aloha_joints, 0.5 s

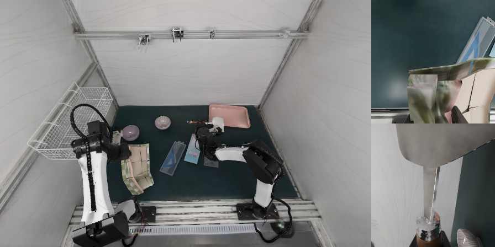R joints 44 108 58 40 40 97, 444 -37 181, 99 5 -14, -14 0 -99, 18. L joints 20 64 78 -86 15 8, 204 328 248, 37 -15 -92, 10 -98 19, 34. Camera -136 63 877, 64 -2 -77, -2 -100 0
[0.341, 1.113, 1.361, -1.500, 0.254, 0.147, 0.37, 0.771, 1.887, 1.011, 0.699, 0.693, 1.694, 0.19]

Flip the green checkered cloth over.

[0.341, 1.089, 1.371, -1.484, 0.282, 0.127, 0.30, 0.771, 1.887, 1.011, 0.699, 0.693, 1.694, 0.09]
